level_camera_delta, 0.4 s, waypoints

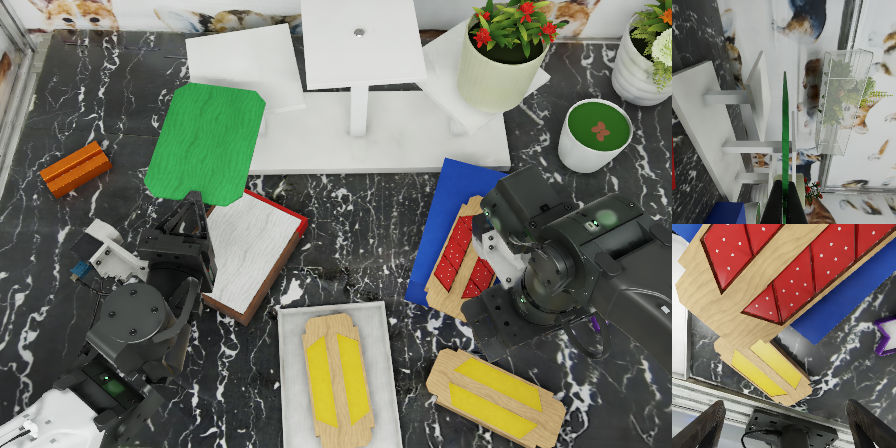R 204 703 215, 0 100 2, 92 0 39, 90. L -167 625 336, 10 4 99, 4 -100 4, 3. Camera 836, -1 90 44, 100 1 0

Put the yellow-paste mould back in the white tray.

R495556447507432502501 L500500500500500500497
